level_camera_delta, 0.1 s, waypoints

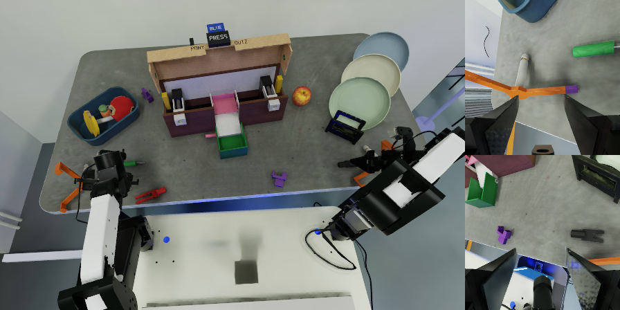R 368 675 337, -54 74 41, 84 47 25, 59. L -412 744 310, -60 70 38, 79 58 17, 57. Camera 819, -1 88 47, 100 1 0

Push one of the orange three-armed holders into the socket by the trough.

R520506490494507506501 L483498486493504513501
